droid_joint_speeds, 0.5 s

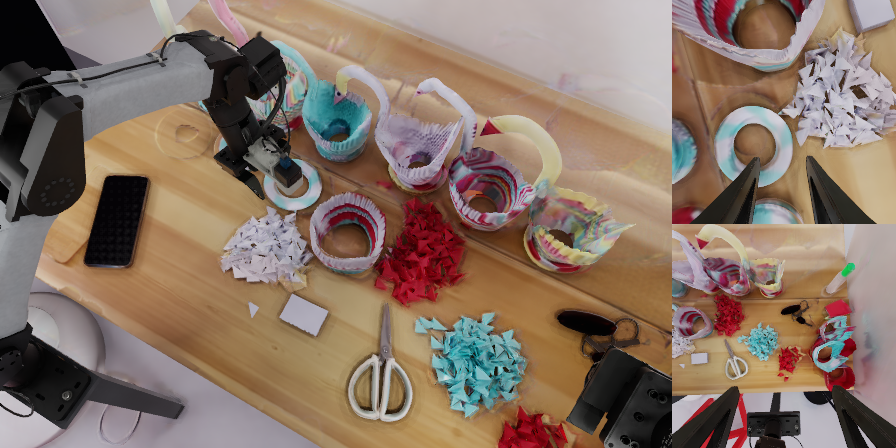R joints -14 78 99 -85 -6 -11, 275 -360 320, 46 -1 -89, -3 -100 0, 92. L joints -12 135 109 -66 25 94, 419 146 40, -12 -40 -91, -96 28 1, 48. Camera 112 -144 778, 36 20 -91, 48 -88 0

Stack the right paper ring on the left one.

[0.00, 0.00, 0.00, 0.00, 0.00, 0.00, 0.00, -0.02, 0.03, -0.06, 0.10, 0.00, -0.02, 0.50]
